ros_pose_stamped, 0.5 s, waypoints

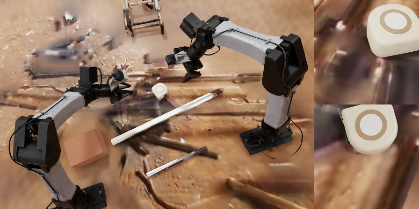R 349 -153 123, -6 54 -84, 100 8 -2, 95. L 370 77 70, -1 -84 -55, -100 -3 6, 33. Camera -10 0 856, 32 -2 -95, -31 -95 -9
right_pose: {position: {x: 0.3491, y: -0.1526, z: 0.1232}, orientation: {x: -0.652, y: -0.703, z: -0.185, w: 0.215}}
right_gripper: {position: 0.0946}
left_pose: {position: {x: 0.3703, y: 0.0772, z: 0.0695}, orientation: {x: 0.641, y: -0.603, z: 0.320, w: 0.352}}
left_gripper: {position: 0.0326}

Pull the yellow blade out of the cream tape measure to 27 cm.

right_pose: {position: {x: 0.3449, y: -0.1249, z: 0.1007}, orientation: {x: -0.618, y: -0.728, z: -0.183, w: 0.232}}
left_pose: {position: {x: 0.3753, y: 0.0896, z: 0.0836}, orientation: {x: 0.604, y: -0.605, z: 0.365, w: 0.370}}
left_gripper: {position: 0.0322}
